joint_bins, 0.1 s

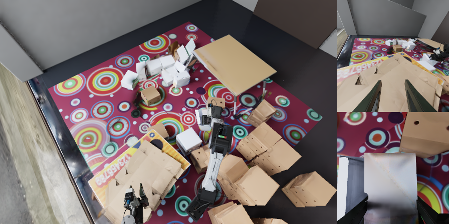R joints -60 140 89 -6 -9 -13, 299 -609 125, 40 -38 -83, -70 -71 -1, 66. L joints 5 58 8 34 43 2, 283 57 333, 77 -61 -20, -59 -80 16, 49. Camera 85 36 1260, 35 -37 -86, -72 -69 0

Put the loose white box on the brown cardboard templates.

128 122 130 120 128 128 174 128 128 128 128 128 128 133
